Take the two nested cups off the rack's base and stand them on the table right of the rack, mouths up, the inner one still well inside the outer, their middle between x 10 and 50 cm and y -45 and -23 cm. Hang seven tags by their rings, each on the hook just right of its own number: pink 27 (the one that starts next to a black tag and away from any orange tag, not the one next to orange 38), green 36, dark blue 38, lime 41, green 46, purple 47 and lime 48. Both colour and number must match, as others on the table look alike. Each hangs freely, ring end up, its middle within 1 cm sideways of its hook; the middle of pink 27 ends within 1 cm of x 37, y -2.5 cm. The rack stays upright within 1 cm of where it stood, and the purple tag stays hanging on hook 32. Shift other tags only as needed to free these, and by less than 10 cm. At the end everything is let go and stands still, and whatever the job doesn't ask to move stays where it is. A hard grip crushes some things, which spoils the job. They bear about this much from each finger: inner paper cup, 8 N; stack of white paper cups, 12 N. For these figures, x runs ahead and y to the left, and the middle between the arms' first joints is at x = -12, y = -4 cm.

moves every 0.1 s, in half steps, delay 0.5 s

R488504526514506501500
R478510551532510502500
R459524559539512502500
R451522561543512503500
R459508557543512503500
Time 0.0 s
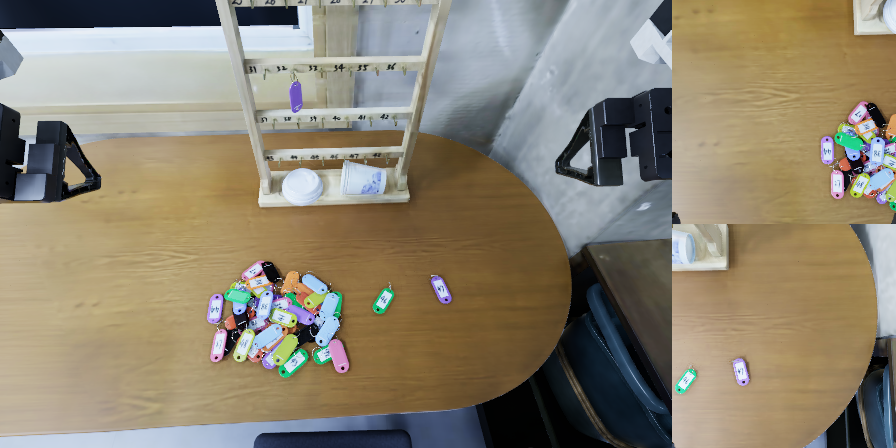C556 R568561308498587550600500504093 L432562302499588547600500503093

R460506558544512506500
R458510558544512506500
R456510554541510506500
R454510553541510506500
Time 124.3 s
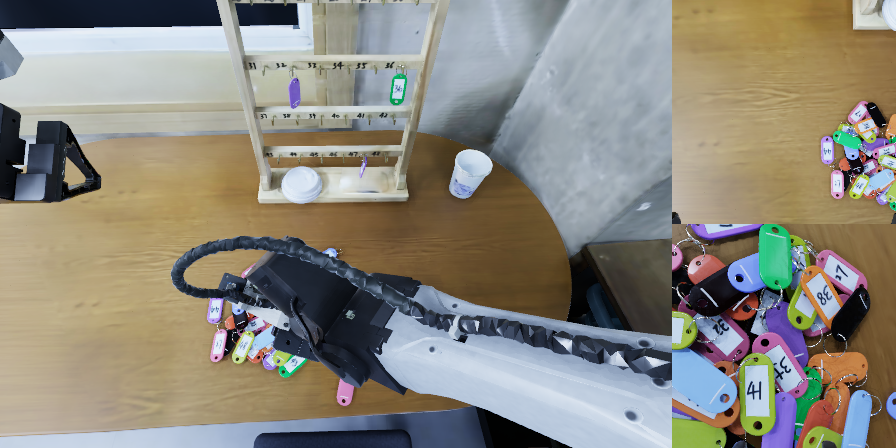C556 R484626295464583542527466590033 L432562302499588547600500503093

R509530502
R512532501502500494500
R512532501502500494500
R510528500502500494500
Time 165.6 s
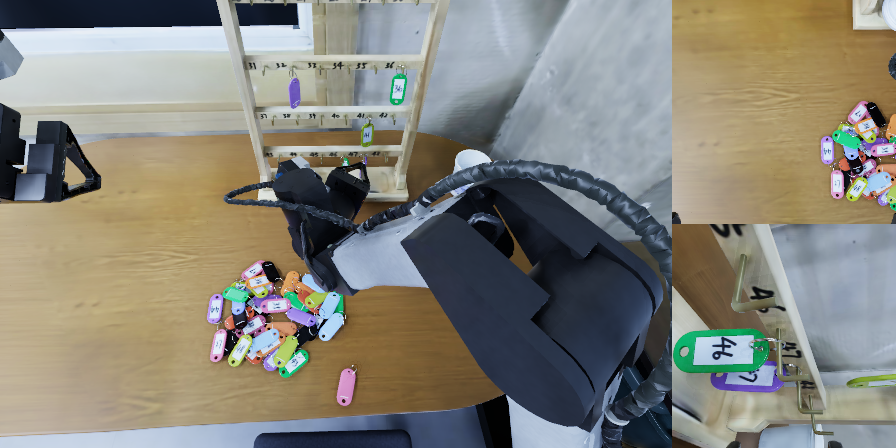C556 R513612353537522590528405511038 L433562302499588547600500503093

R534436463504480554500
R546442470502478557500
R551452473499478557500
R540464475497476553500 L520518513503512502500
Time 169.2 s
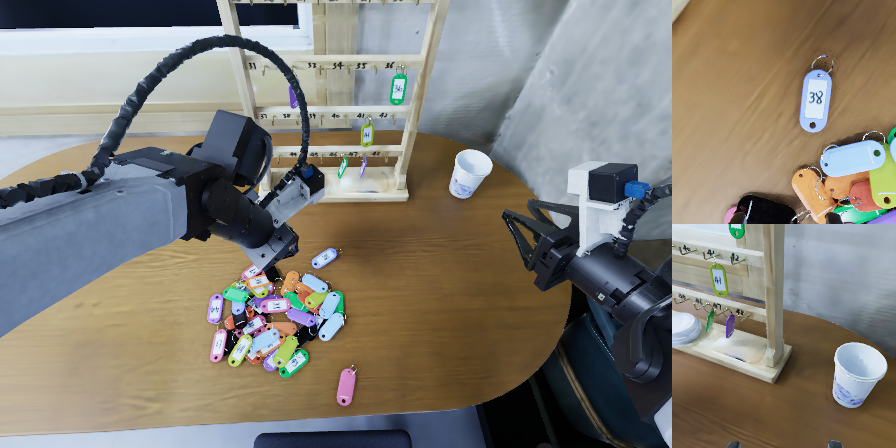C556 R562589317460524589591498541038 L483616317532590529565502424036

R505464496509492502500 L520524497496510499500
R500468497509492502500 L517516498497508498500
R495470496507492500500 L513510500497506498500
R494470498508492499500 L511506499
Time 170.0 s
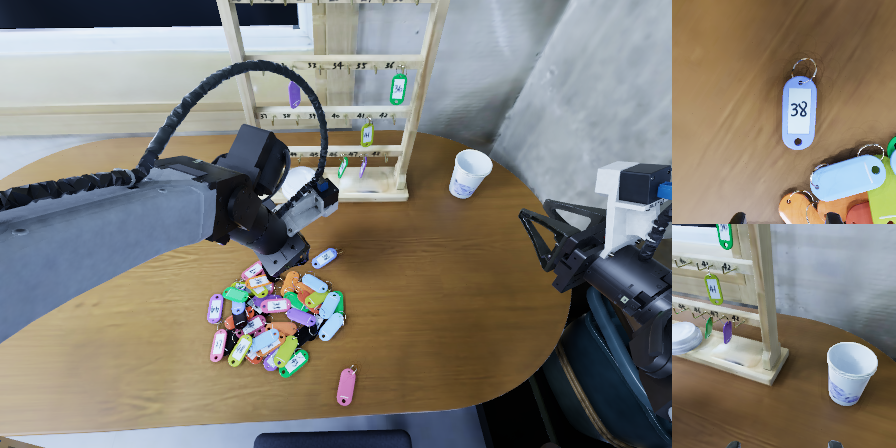C556 R565587316459521589591503541038 L487622317532591525559501420036

R496484499505496496500 L507498500
R497496498 L505496504
L502496504
hold
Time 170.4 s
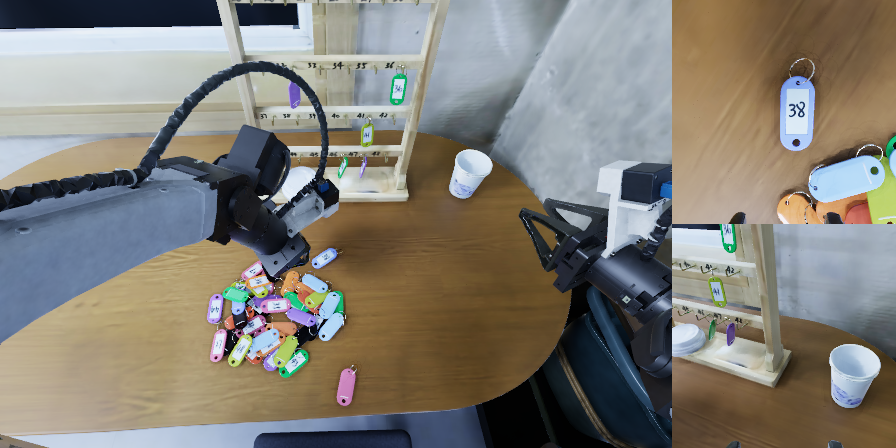C556 R565586316458520588591503542038 L487623317532592523559500419036

hold
hold
hold
hold
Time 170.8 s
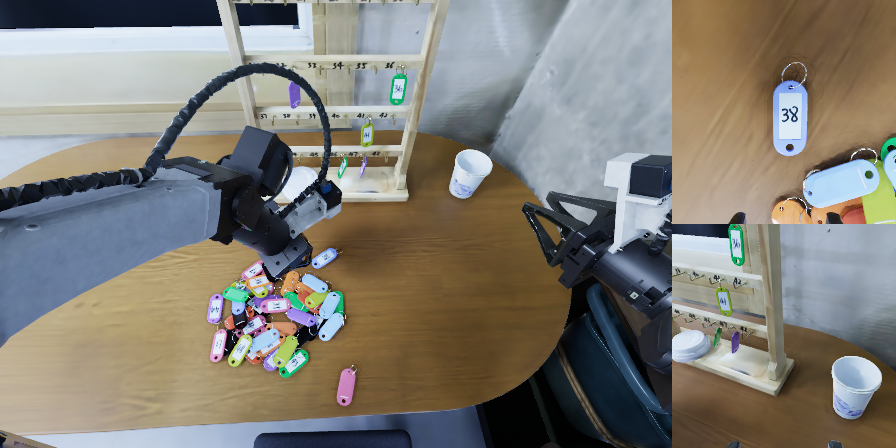C556 R565584316456519588590502544038 L488623317534591523558499418036

L519504522511500489500
L540506543524500478500
L538508539523500480500
L534530521515500481500
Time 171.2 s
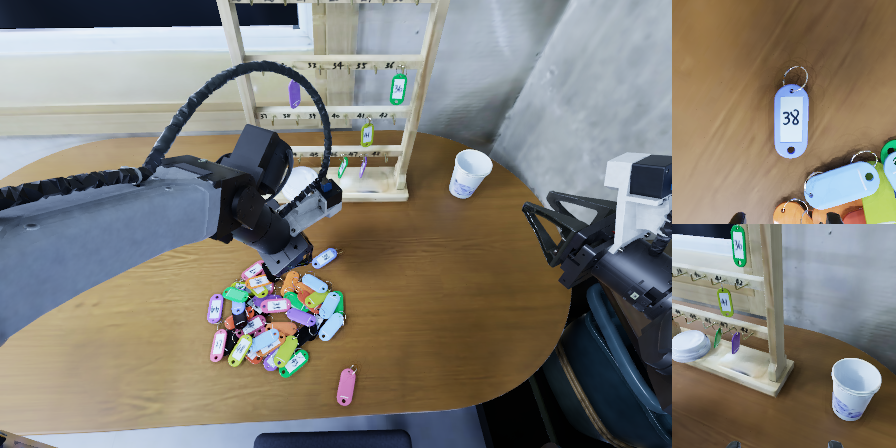C556 R565583316456518588590501544038 L488623317534591523558499418036

L528542509509500485500
L524552501505500486500
L521548499503500490500
L517528501505500491500
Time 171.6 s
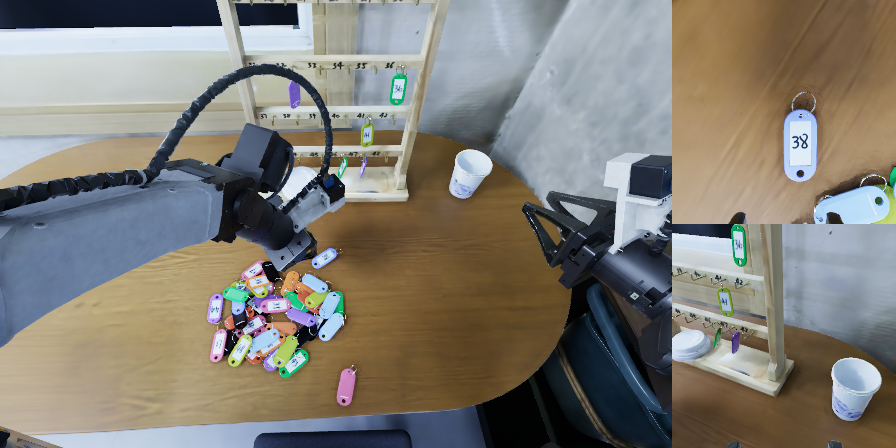C556 R564583316456518588590500544038 L491623321538588529557502418036

L508518499502498494500
L502516491497498498500
L498522486494498501500
L495528481492498501500
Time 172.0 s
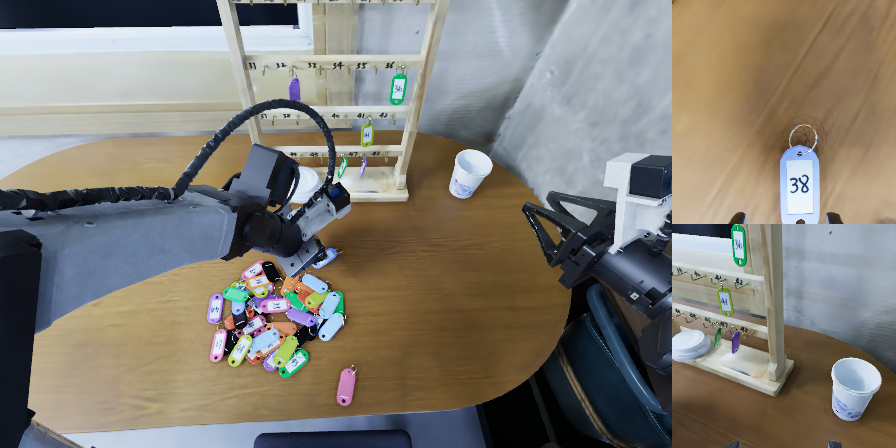C556 R564583316456518588590500544038 L495630322544584532556502417036

L495530481492498501500
L495530481492498501500
L493530482493498502500
L495524484494498501500
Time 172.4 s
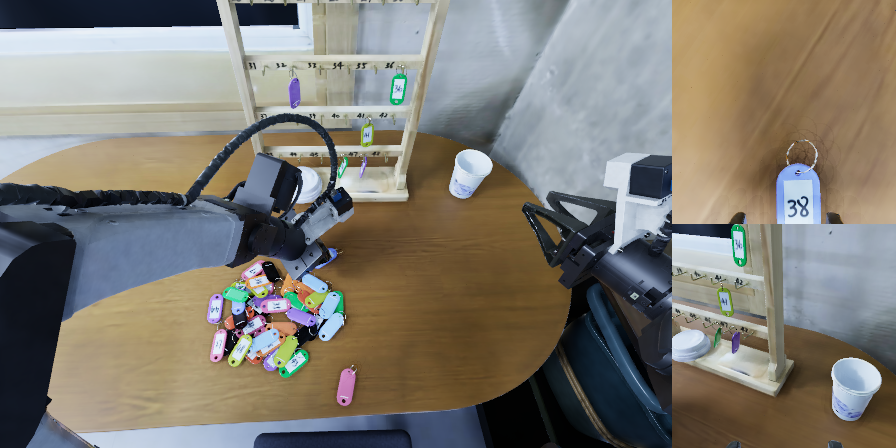C556 R564583316456518588590500544038 L496632323546582533556503417036

L495518486
L497514488
L497512488
L495514486
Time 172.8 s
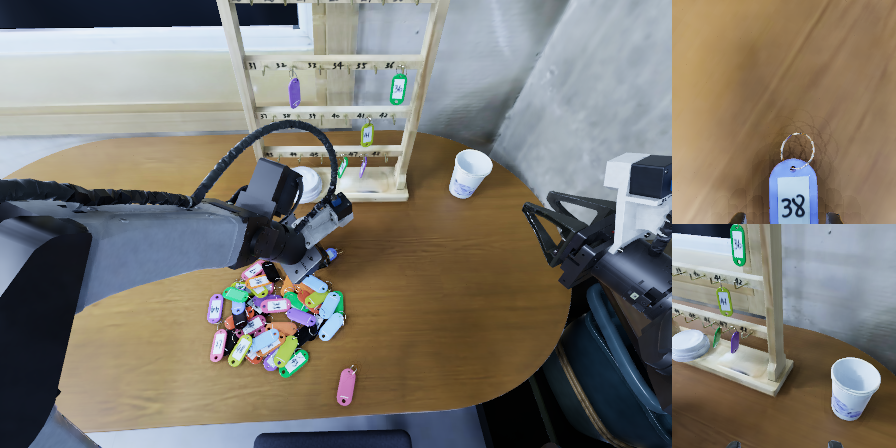C556 R565583316456518588590500544038 L496634322545583531556501417036

L495514486
L496510489
L496510489
L494510488495498504500
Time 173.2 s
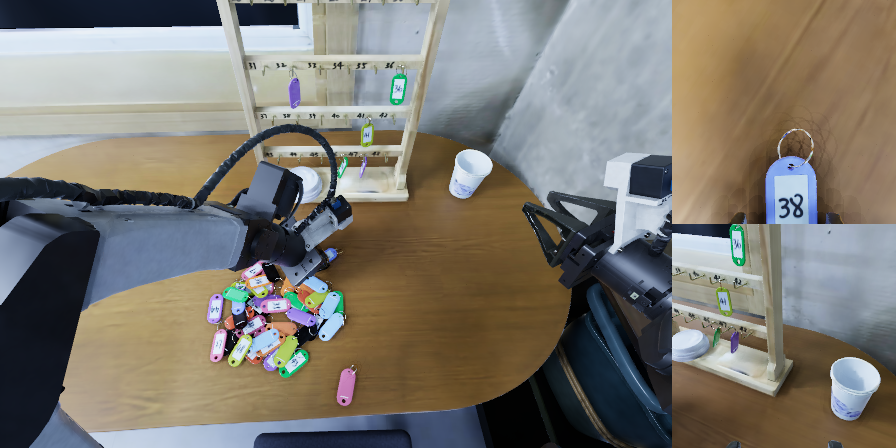C556 R565583316457518588590500544038 L496635322545583531556501417036

L494510488495498504500
L494510488495498504500
L494510488495498504500
L494510488495500504500
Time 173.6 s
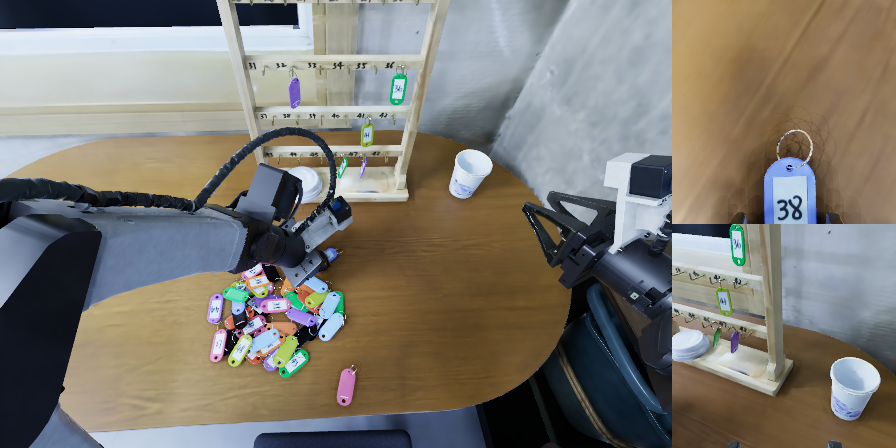C556 R565583316457519588590500544038 L496636322546583532556501417036

L494510488495500504495
L494510488495500504495
L496508489495500504492
L496508489495500504492
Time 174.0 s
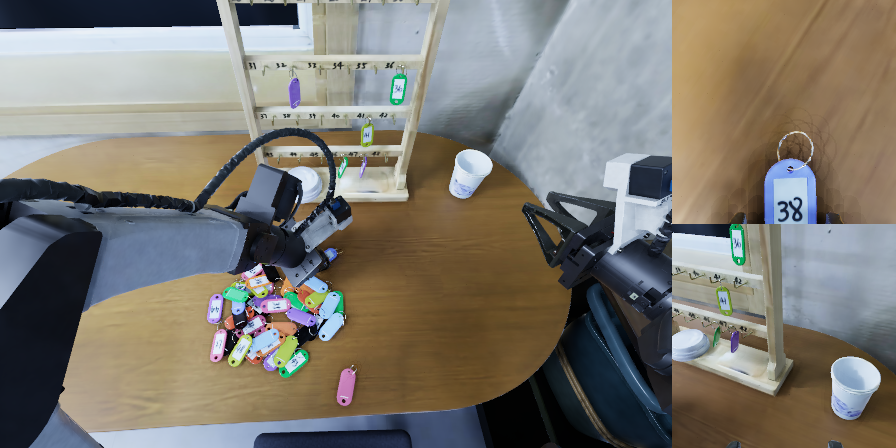C556 R565584316457519588590501544038 L496636322546583532556501417036

L496508489495500504492
L496508489495500504492
L496508492495500504492
L497508490495500504492
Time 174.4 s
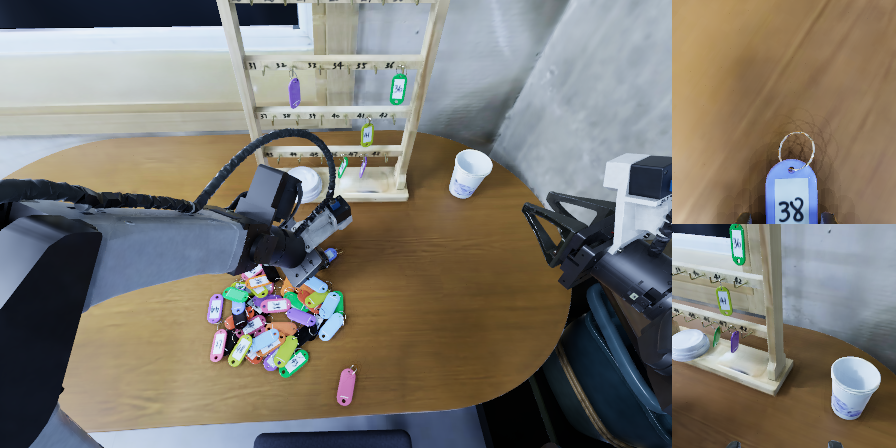C556 R565584316457519588590501544038 L496636322546582533557501418029

L497508490496500502495
L496508492496500502495
L496508492496502502506
L497508490
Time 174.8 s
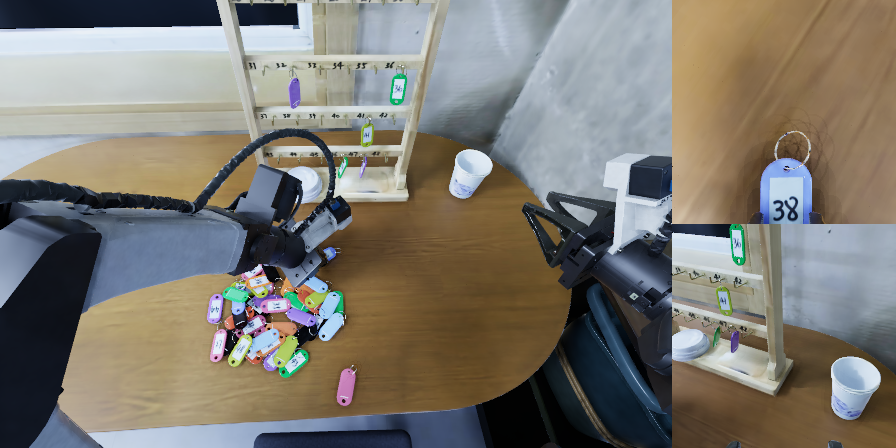C556 R565584316457519588590501544038 L496636322546583533557501418021

L496508492
L496508492
L496508492
L496506492
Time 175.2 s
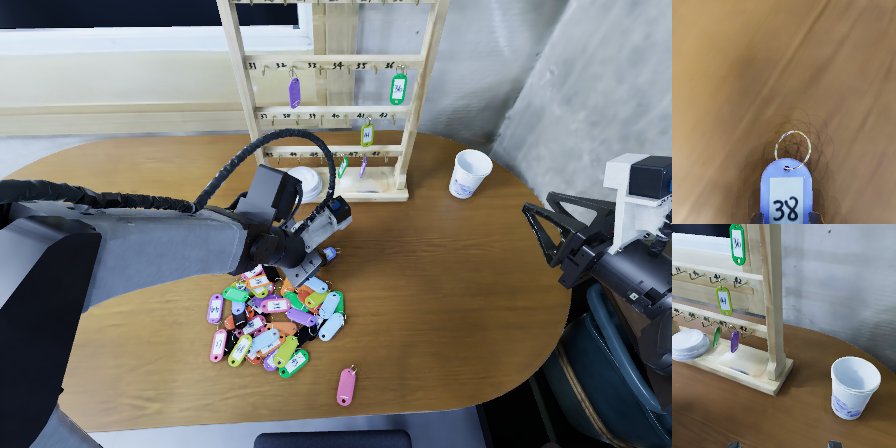C556 R565584316457519588590501544038 L496636322546583533557501418021

L496506492
L496506492
L496508492
L496506492
L496506492
L496506492
L496506492
L493486487492500504500
L488466483489498504500
L490434507502492497500
L497404543522486484500
L497382576540478475500
L497364599556474467500
L499374600554478469500
L506390593551484473500
L507382599555482472500
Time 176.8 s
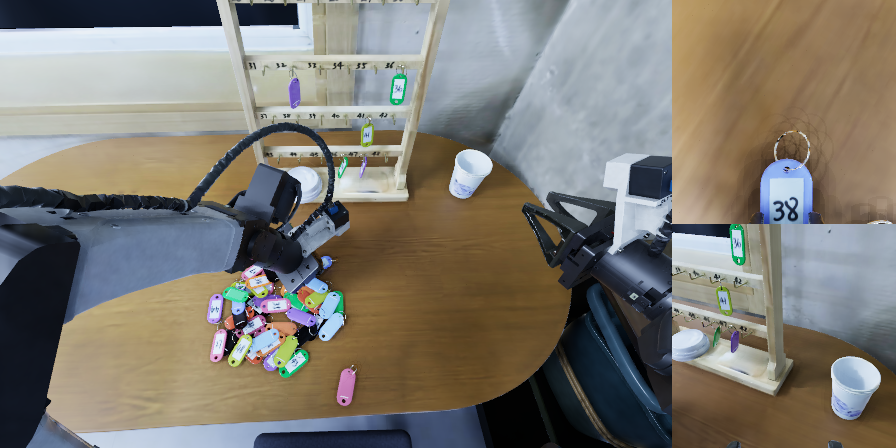C556 R565584316457519588590501544038 L494635316542587524557495418021

L499364606561478466500
L499366603559480470500
L504370596555484474500
L503362598559482472500
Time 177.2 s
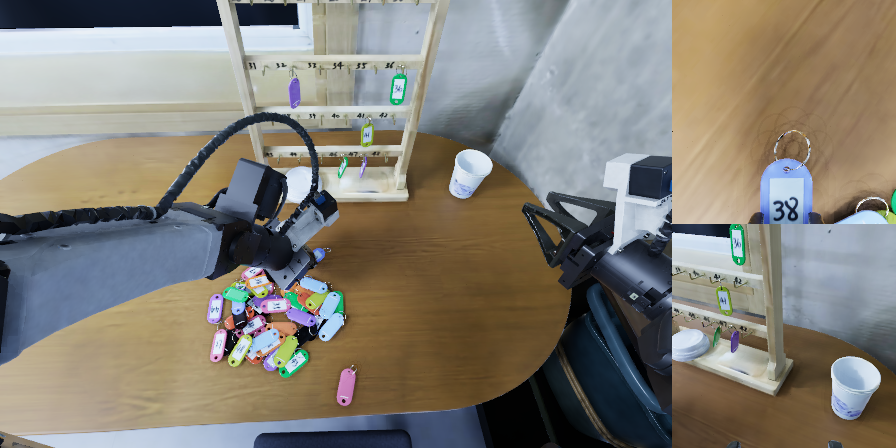C556 R565584316457519588590501544038 L491629319545583534564497423021

L503374588555484474500
L502380582553488478500
L495362592558482474500
L496368588557484476500
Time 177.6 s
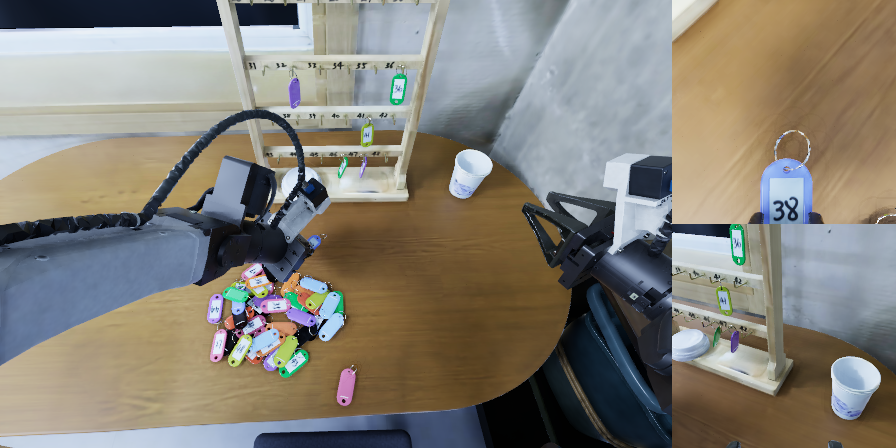C556 R565584316457519588590501544038 L490626322546578542569498428021

L496372580553486478500
L493356588560482475500
L495362582556484477500
L494368576554486479500
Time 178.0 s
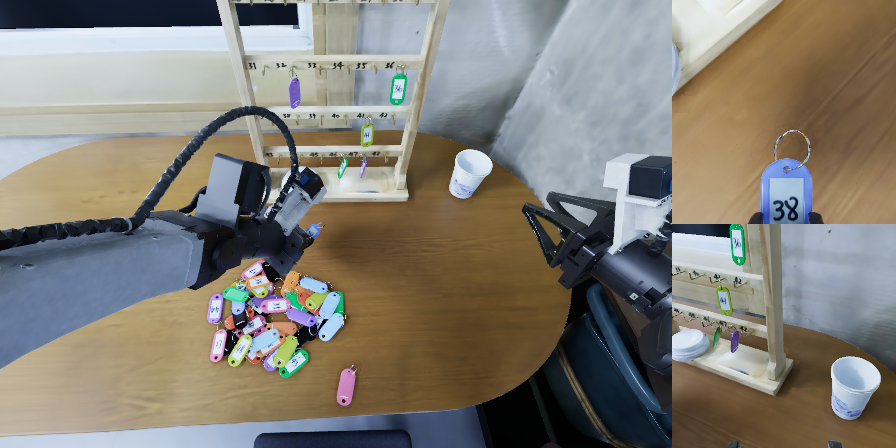C556 R565584316457519588590501544038 L490622326547573549573499431021

L489352583560482475500
L491360577557484476500
L492364572554486479500
L487348579561482474500
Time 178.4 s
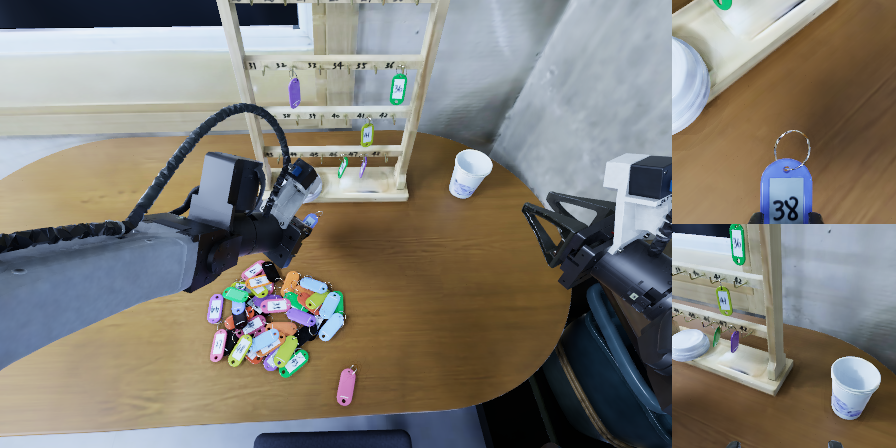C556 R565584316457519588590501544038 L489619329547568557577501436021

L488354574558484477500
L489358570556486480500
L495366562552490482500
L486348570558484477500
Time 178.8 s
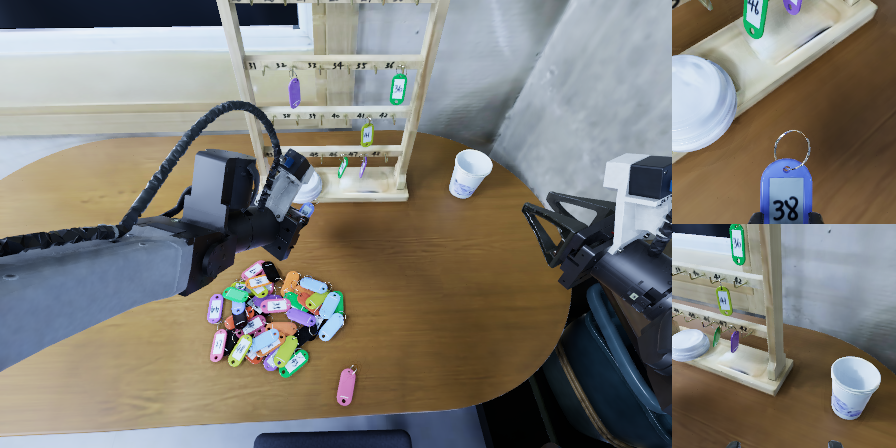C556 R565584316457519588590501544038 L488616332546563562580501439021

L487350569558486477500
L488356564556488480500
L492364557552490482500
L488360559553486480500
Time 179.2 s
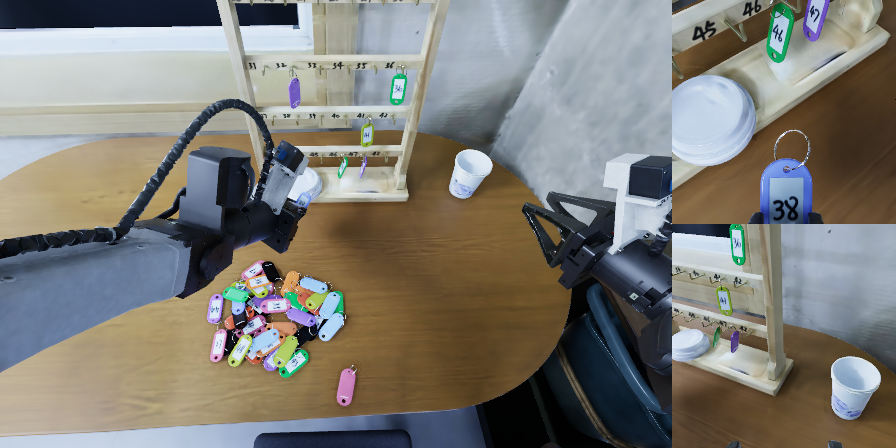C556 R565584316457519588590501544038 L487613335545558567582502443021

L487362556552488482500
L488366554551490483500
L483360558553486480500
L484362556553486480500
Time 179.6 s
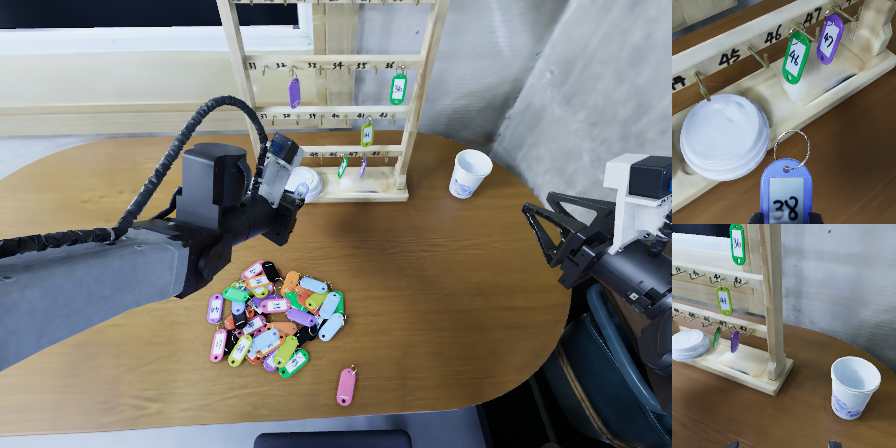C556 R565584316457519588590501544038 L486610337545553572584502446021

L485366552550488481500
L488372549548492484500
L489376544547492485500
L491378544547494485500
